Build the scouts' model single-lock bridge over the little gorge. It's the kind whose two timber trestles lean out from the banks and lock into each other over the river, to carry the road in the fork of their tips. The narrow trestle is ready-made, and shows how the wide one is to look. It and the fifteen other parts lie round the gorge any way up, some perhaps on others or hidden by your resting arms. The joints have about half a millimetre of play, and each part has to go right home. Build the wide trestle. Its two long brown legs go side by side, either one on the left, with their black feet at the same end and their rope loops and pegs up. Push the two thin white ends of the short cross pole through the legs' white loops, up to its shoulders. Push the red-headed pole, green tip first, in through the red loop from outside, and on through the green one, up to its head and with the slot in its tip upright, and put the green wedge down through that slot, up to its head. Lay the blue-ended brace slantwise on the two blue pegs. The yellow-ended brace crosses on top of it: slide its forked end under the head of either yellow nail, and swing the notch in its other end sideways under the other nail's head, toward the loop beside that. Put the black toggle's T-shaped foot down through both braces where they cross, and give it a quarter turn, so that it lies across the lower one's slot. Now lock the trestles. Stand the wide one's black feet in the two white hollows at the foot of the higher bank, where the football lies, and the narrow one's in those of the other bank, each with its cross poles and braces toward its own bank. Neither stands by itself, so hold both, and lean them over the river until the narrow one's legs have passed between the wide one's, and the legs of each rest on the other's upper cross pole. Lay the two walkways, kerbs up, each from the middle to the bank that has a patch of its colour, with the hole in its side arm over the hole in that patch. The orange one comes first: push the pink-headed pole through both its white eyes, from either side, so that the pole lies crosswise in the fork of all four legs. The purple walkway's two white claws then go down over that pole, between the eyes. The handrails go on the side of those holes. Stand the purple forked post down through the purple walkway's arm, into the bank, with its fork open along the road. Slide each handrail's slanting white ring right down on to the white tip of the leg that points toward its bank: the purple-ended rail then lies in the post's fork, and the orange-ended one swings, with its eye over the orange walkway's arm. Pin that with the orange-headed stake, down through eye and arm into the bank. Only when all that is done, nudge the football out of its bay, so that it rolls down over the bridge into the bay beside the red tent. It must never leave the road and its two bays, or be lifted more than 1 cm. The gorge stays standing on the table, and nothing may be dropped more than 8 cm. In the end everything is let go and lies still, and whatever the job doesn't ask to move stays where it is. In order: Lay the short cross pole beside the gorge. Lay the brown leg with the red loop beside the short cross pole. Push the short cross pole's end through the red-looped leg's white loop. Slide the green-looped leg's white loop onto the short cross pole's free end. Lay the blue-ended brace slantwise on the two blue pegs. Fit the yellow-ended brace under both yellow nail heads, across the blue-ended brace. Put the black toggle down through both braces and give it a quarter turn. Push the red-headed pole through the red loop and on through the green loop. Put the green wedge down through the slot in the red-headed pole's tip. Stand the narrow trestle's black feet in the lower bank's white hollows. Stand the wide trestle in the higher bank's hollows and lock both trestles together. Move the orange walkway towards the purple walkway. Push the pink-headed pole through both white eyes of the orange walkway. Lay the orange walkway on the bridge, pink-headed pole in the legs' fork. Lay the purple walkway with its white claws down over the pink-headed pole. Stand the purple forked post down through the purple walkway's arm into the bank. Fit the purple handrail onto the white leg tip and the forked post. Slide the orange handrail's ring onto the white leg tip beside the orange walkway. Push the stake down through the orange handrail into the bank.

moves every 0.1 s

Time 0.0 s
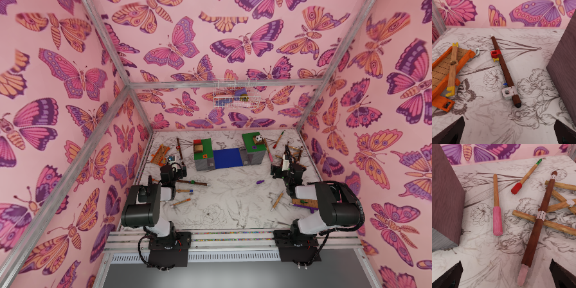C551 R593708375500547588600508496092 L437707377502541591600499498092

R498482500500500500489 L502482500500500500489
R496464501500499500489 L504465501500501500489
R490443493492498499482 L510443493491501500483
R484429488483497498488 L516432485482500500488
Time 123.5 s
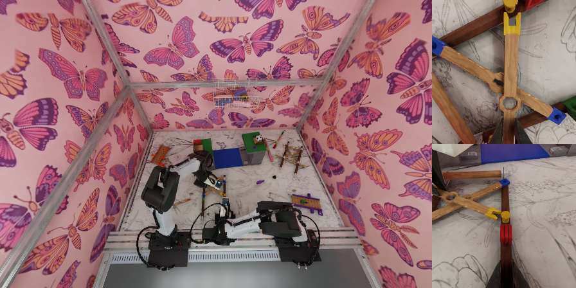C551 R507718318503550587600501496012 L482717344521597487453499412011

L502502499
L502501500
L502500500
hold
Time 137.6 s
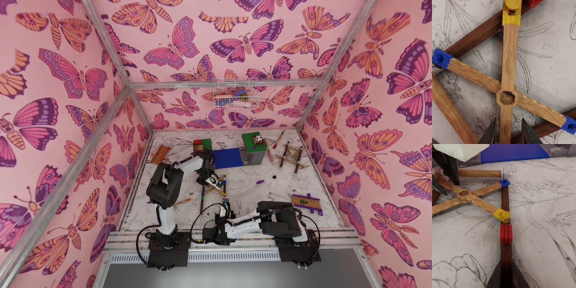C551 R507718318503550586600500496012 L485719347521597486443500418025

L503499501499502499474
L504499501499502498474
R498500499 L504499501499501498489
R498500500 L504499502499501498489
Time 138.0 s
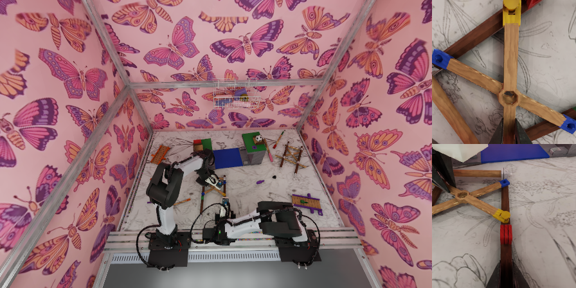C551 R507718318503550586600500496012 L485719347521597485442500418011

L504499502499501499489
L504499502
L503500501
L503500501
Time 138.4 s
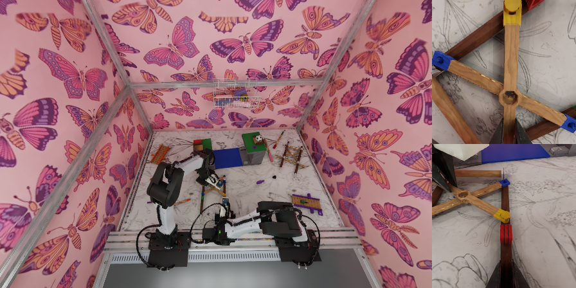C551 R507718318503550586600501496012 L485719347521597485441499419011

L503500501
L503500501
L502500501
L502500501
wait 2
L502499497
L502498494
L502498493
L502499495
L503500496
L503500496
L503500496
L502500496
L502500496
L502500496
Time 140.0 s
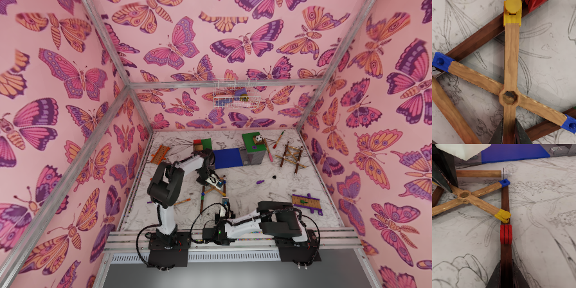C551 R507718318503550586600501496012 L485719347521597484441499419011

L502500496
L501500497
L501500497
L500500498
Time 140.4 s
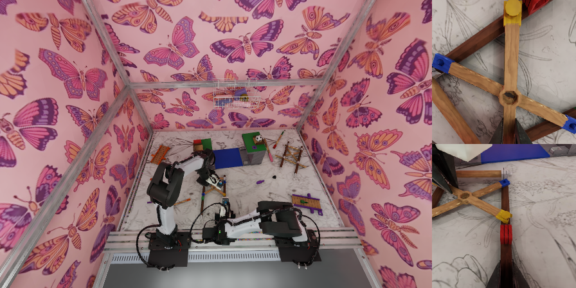C551 R507718318503550586600501496012 L486719347521597485442500418011

L500500498
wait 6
L501500499499502501490
L502500500
L502500501
L501500502
hold
L501500502
hold
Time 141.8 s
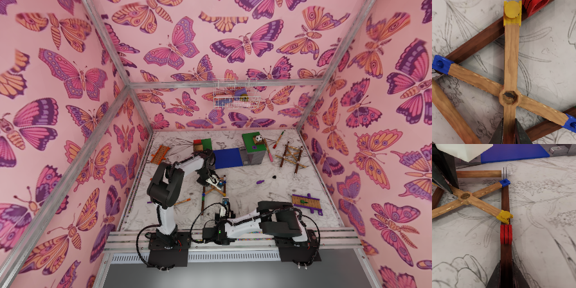C551 R507718318503550586600501496012 L486719347521596484442500419011

hold
hold
hold
hold
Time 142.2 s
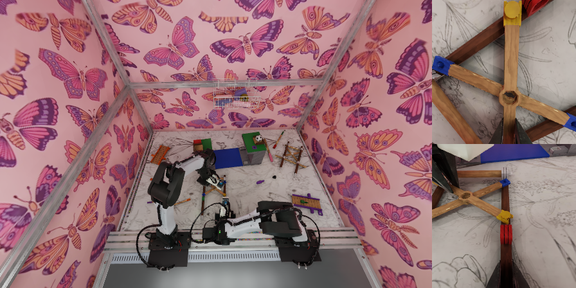C551 R507718318503550586600501496012 L486719347521596484441499419011

hold
L499500501501500500514
L499500501501500500514
L499500501501500500511
L495500503
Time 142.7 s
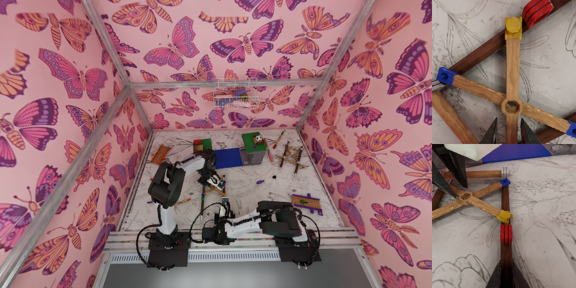C551 R506718318502551586600502496012 L488719346522596483440499420023

R502500500 L493500504
R503500500 L494501504
R503500500 L495500503
R503500500 L495500503
R502500500 L495501503
R503500500 L496500502
R502500500 L497500501
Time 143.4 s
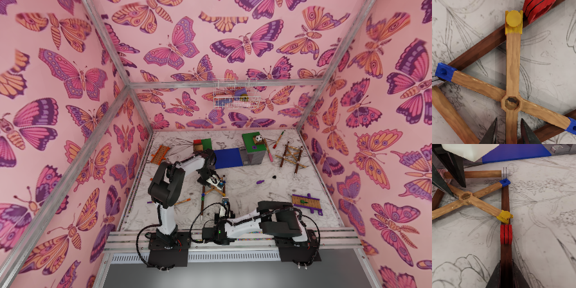C551 R506718318502551586600502496012 L487719347521596483440499420023

R502500500
R502500500
hold
hold
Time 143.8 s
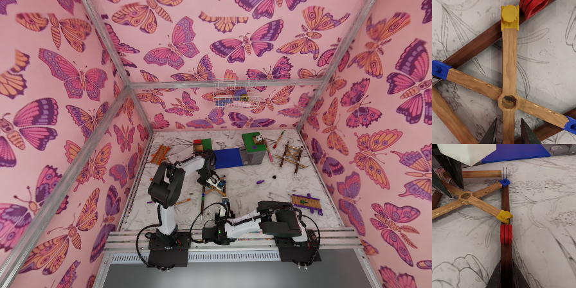C551 R507718318503551586600501496012 L486719346520596483440499420023

L501498501
hold
hold
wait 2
R500500500501500500517
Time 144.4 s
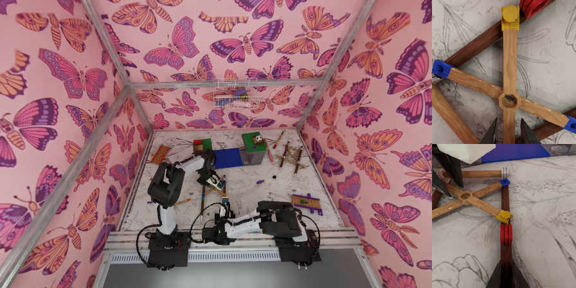C551 R507718318503551586600501496012 L486719346520597484440499420023

R500500500501500500517
R500500500501500500515
hold
hold
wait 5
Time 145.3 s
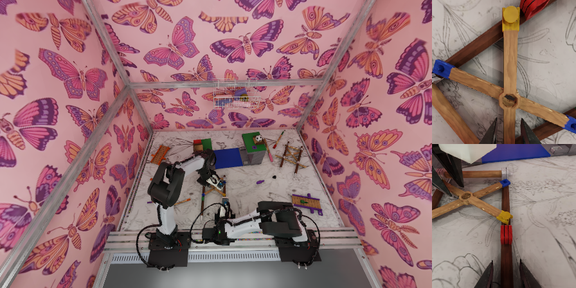C551 R507718318503550586600501496027 L486719346520597484440499420023

R499497495 L498490503
R496494490500499501500 L495480506501499499500
R498490486 L493467506502498498500
R500487484499500500500 L491458503502497497500
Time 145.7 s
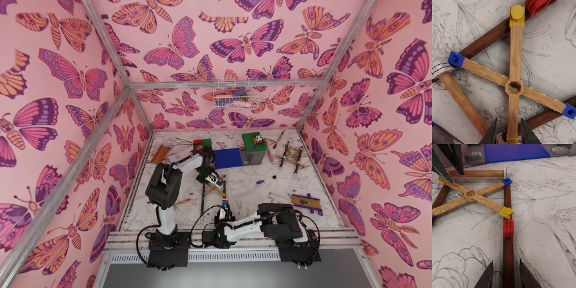C551 R506717315501550587600501498027 L485713349522597487442502419023

R513483493498502497500 L499470495502492490500
R523479501496504495500 L507486489502486483500
R538465510491507491500 L518500491501484478500
R550455515486510487500 L528504501502483475500
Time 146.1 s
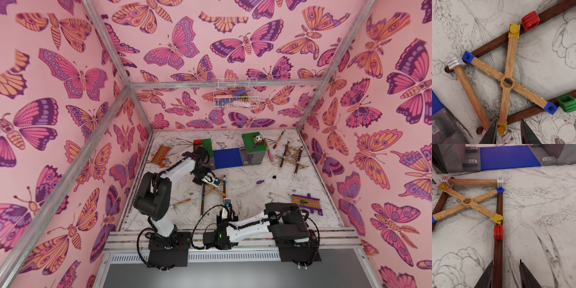C551 R511708315505551586600498495027 L485708345535593493452512413023

R564456522479513481500 L536500515504485473500
R572462524474514476500 L538496520505486472500
R575470523467514474500 L540492518504489472506
R576475520462513475500 L541489516504491472506
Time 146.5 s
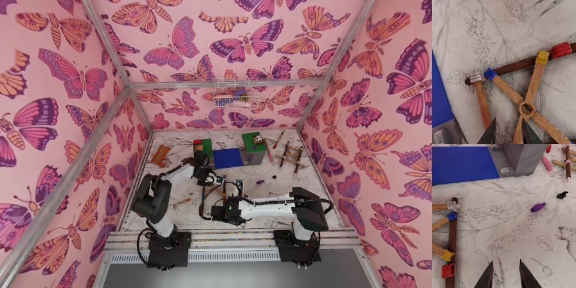C551 R530694326530564571596479479027 L493710347555584502468523408027

R575481515456512479500 L540489515503493473506
R573484511452511484500 L538490515501493473500
R566490508448509492500 L537488513501495473500
R560494505446507500500 L537487511501497473500
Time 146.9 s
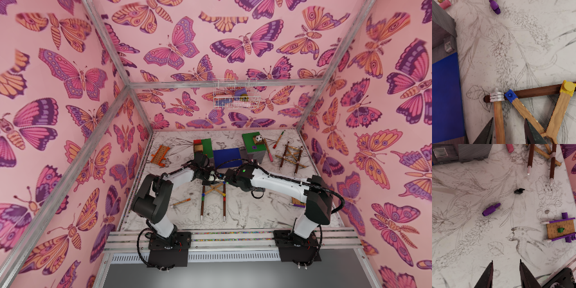C551 R554688337550580534586457473027 L501708351571570509482530406031

R553499507448504511500 L535487508500499474505
R546503510451503520500 L534487507499501475505
R540514519458500529500 L533486505499502476500
R535523527464498536500 L532486503499504476500
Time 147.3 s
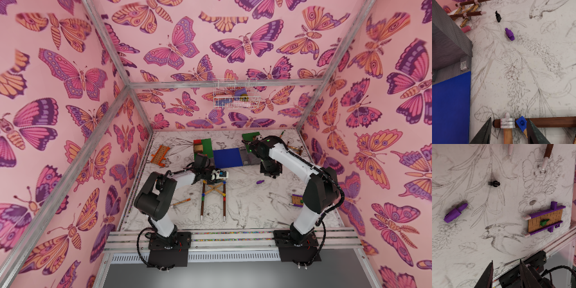C551 R574687346538592492589462476027 L509706353583554510490533406035

R527534530474495538500 L532486499499505476500
R519538535483494538500 L532486497499507476500
R508540533491493532500 L533486494498509475500
R500539533497494528500 L534485493498511475500
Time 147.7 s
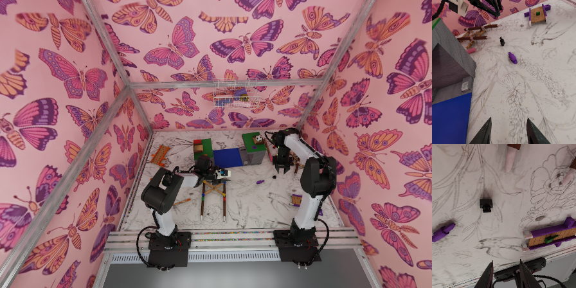C551 R588698356512596473596482479027 L517704352593537505493531405035

R495533527500495522500 L534486493499513476500
R493527523502496519500 L533486494501513478500
R492517517503497514500 L528489493502512481500
R491509512503498511500 L523490494502511484500
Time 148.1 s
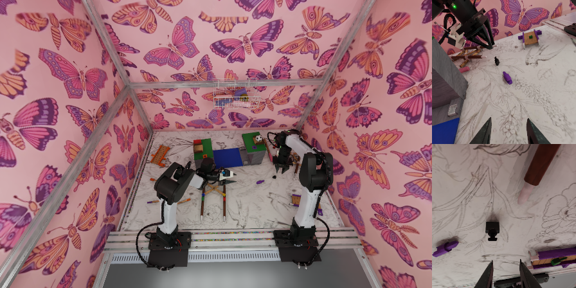C551 R589706361503596473598492482027 L526705350598521495489528405035

R490505508502499510500 L516490496503508488500
R490503506501499509500 L510490497504506492500
R490503505501500508500 L507491498504504494500
R491503505501500508500 L506494498503503495500
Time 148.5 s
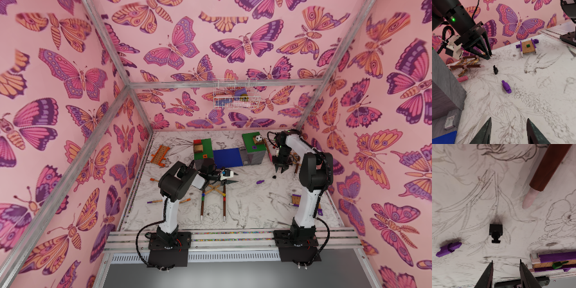C551 R588706362501597474598495483027 L527703350599515492488530405035

R492503504500500507500 L506496499503503496500
R494503503500500505500 L506498499502503497500
R496501501500500503500 L504500499502502498500
R498500500 L502500499
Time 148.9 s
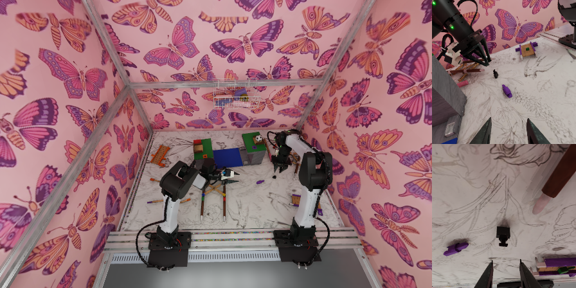C551 R587707363496597474599500483027 L529702350599513490487532406035

hold
hold
hold
L500502500
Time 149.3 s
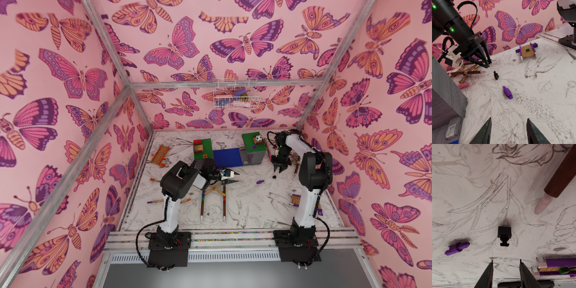C551 R586707363495597474599500483027 L529702350599512490486533407035

L500502500
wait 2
R500505496500506499500
R499511492499511499500
R497517491499511499500
R496516492500508500500
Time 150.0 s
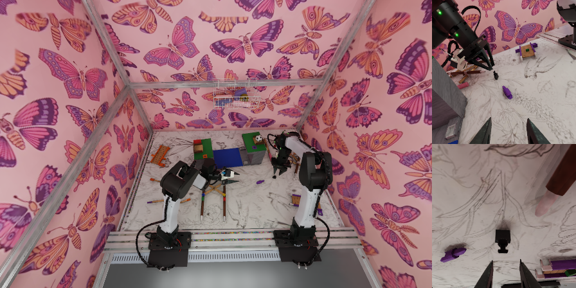C551 R586711361495596472597499478027 L529702350599512490486533407035

R495512497502505500500
R495509499502504500500
R495505499502503500500
R496505499502503500500
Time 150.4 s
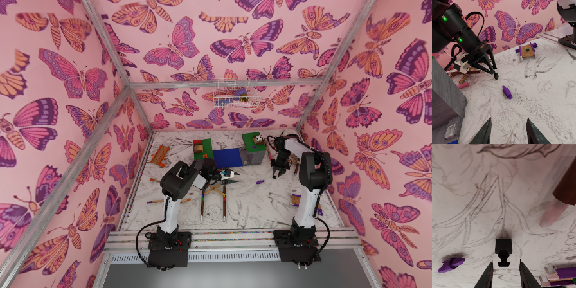C551 R586714361494596474597499475027 L529702350599512490486533407035

R498506498
R498507498
R498507498
R498506497
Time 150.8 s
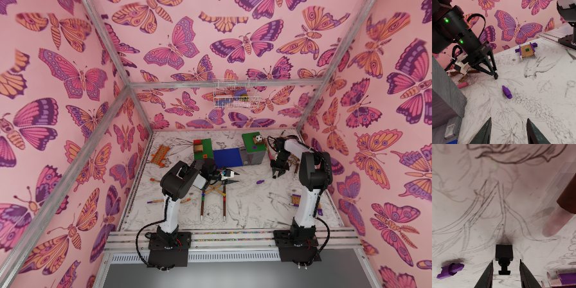C551 R586716361494597475597499474027 L529702349599512490486532406035

R498504496
R497503496
R497502496
R497502496
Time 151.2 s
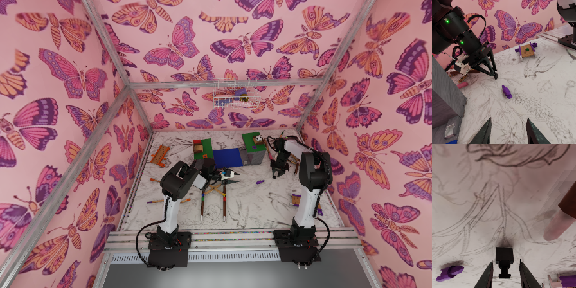C551 R586717361494597475597499474027 L529702349599512490486532406035

R497501495
R498501496
R499500498
hold
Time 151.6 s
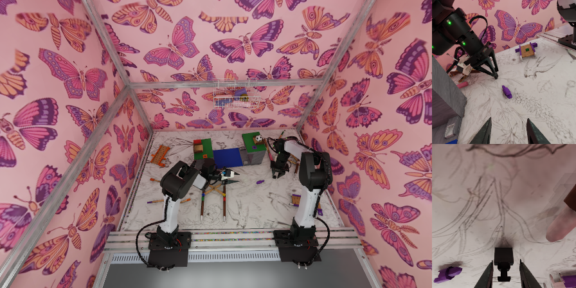C551 R586717360494596474596499473027 L529702350599512490486532406035

R499498501
R500498501
R500498500
R500498500
R500498500
R500498500
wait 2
R500499500500500500472
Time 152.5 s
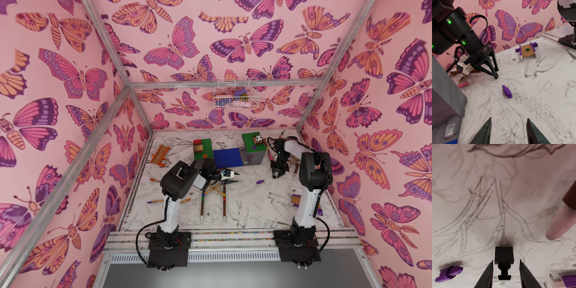C551 R586717360493597475596499472020 L529702350599512490487532406035

R500499500500500500472
R501500500500500500488
R501501499499500499488
R501501499499500499488
R500494501500499499490
R500487503501499500490
R500478502
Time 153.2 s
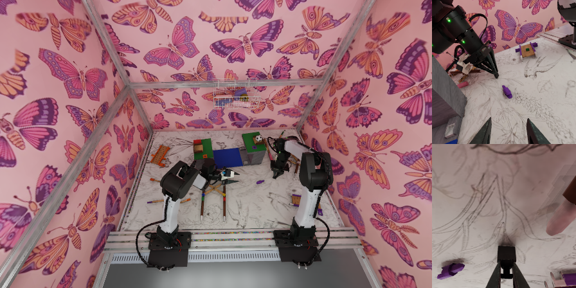C551 R585716360493596475596500472011 L529702350599512490487532406035

R500470503
R501467501501500500490
R501469498499500499490
R501478496
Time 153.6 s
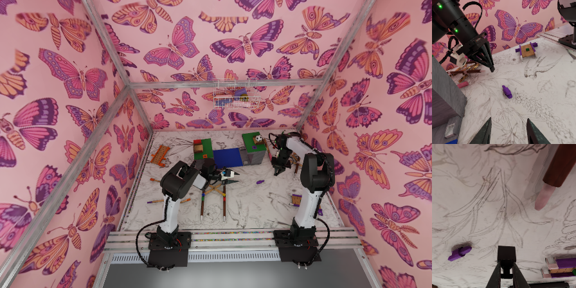C551 R585708361493597476596500472011 L529702350599512490487532406035

R501487497
R501492498
R501493500
R501493502
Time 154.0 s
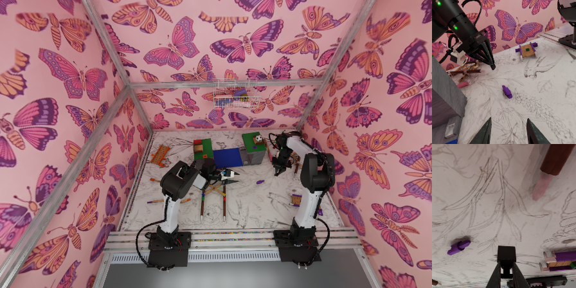C551 R585707360493596473596499472011 L529702350599512490487532406035

R501494502
R501495502
R500497501
R500498501
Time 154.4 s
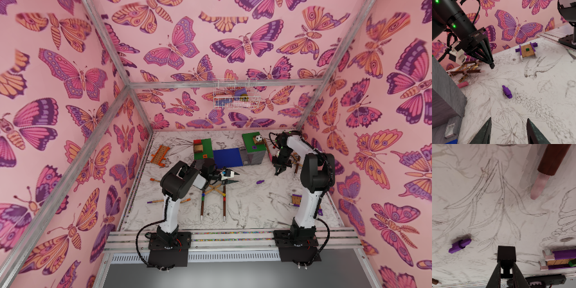C551 R586706360493596474596499472011 L529702350599512490487532406035

hold
hold
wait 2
R492491497506497506490
R484481494511494512490
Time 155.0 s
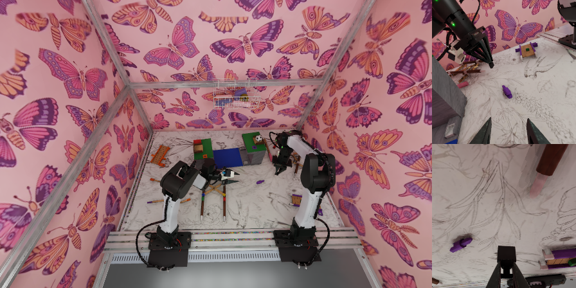C551 R585704360492597476596501473011 L529702350599512490487532406035

R476471493520490519490
R470468497527487525490
R465473502532483528490
R460478509536481529490
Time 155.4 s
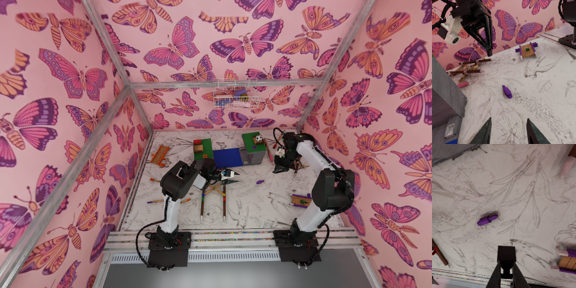C551 R578693355474597499596525487011 L529702350599512490487532406035

R460482514538479529490
R460483519541478528490
R462483522543476527490
R463482523545475525490
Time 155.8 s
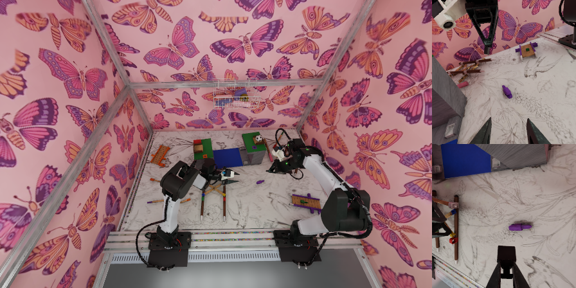C551 R569689354450584522587548515011 L529702350599512490487532406035

R465481522548474523490
R466481520549473521490
R466482516551471519490
R465482513552469517490
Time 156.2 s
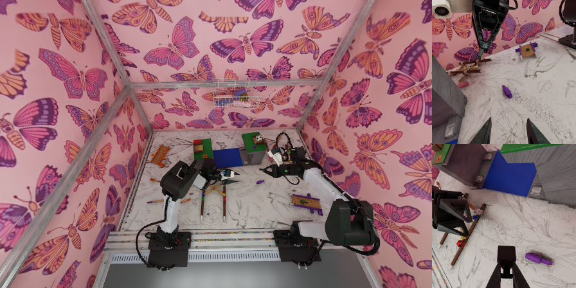C551 R560689355430561536570550551011 L529702350599512490487532406035

R467488509552469515490
R468491504553468513490
R470496499554468511490
R471501495554467509490
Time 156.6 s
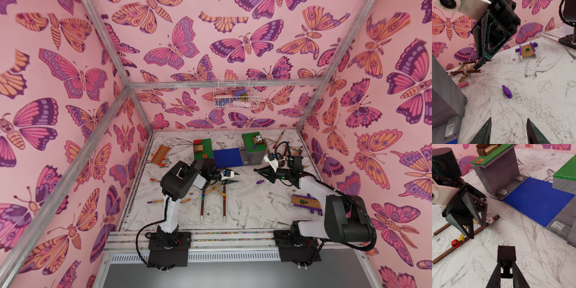C551 R553692355415538536548530583011 L529702350599512490487532406035

R472507490554468508490
R473510487554469507490
R476513485550473506490
R479514484546476505490
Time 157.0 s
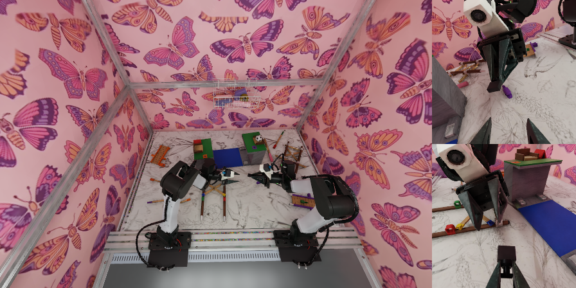C551 R545700353405522524524497597011 L529702350599512490487532406035

R484510486540480505490
R487507487535483504490
R492501489526488504490
R495498490518491503490
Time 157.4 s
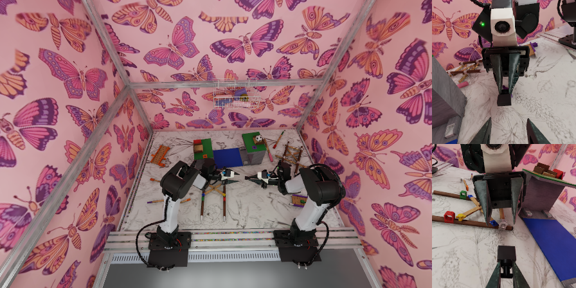C551 R542704352403515517512472595011 L529702350599512490487532406035

R497498490511494503490
R498500490507495502490
R498502490505495502490
R498503490503495502490
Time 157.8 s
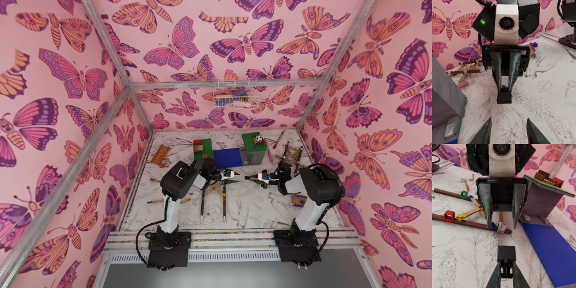C551 R542703351402513515510466594011 L529702350599512490487532406035

R498503491502496502490
R499501494502498501490
R499500498
R500499500
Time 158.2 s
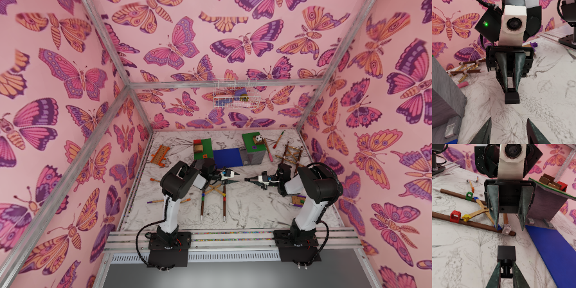C551 R541703349402512513508464593011 L529702350599512490487532406035

hold
hold
hold
L507503497498499501500
L513506494496497501500
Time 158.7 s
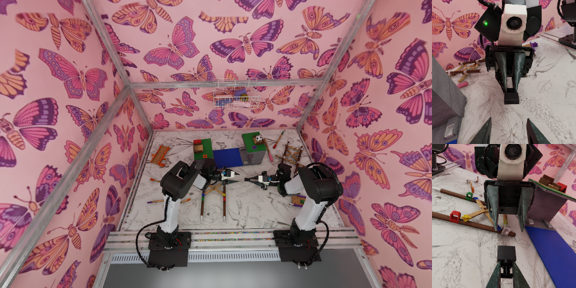C551 R541703349402511513508464593011 L530702349599513490486532406035

L512506494496497501500
L513503499497497500500
L511498505499496499500
L512495507501496499500
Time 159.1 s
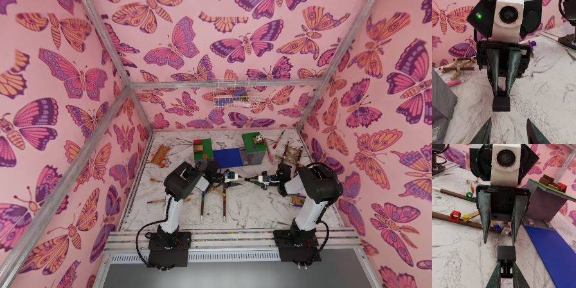C551 R541703349402511513508464593011 L534705347598515491487528405035

L513492507502497498500
L512490508502498497500
L510492507501498498500
L510495505
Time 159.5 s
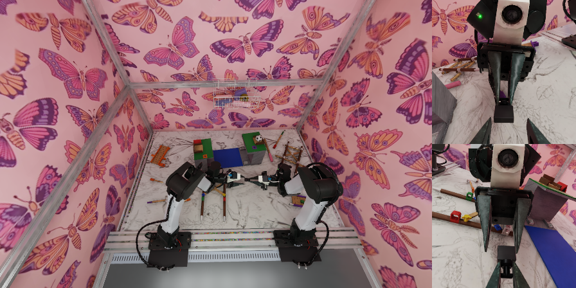C551 R541703349402512513508464593011 L537705347599515492488528405035

L511495503
L510495504
L507494505
L504493506501498498500
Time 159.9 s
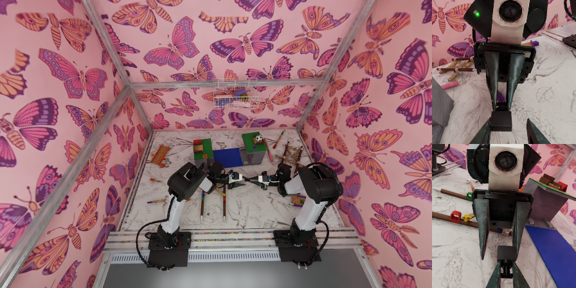C551 R541703349402512513508465593011 L538706346599515492488527405035

L503492506502499498500
L503492506502499498500
L503493504
L501495503
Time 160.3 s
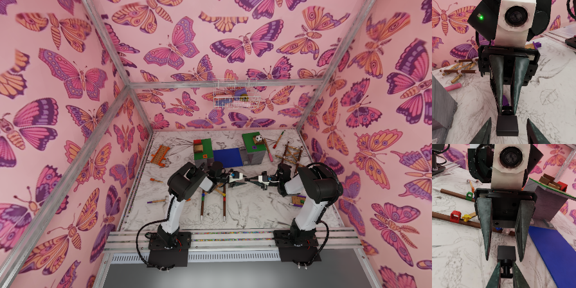C551 R541703349402512513508465593011 L539705348599514493489528405035

L500497501
hold
hold
L500499500500500499464
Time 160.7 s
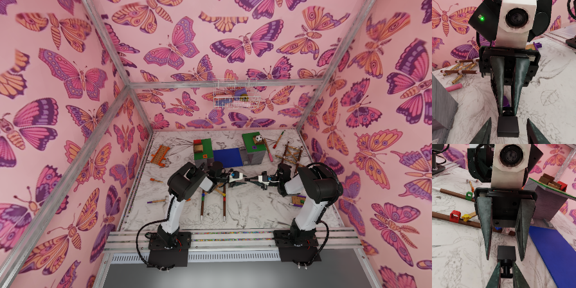C551 R541703349402512513508465593011 L539704348599514493489529405027

L500499501500500499464
L500499500500500500481
L500499500500500500481
L500500500500500500481
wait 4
R500499501500500500518
R500500501500500500518
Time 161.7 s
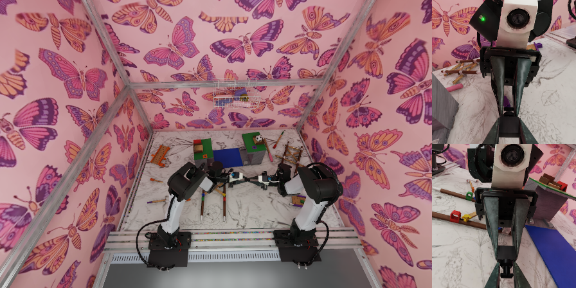C551 R541703349402512513508465593020 L539704348599513493490529405019

R500500501500500500515
hold
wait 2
R507496502501500500500
R513494504
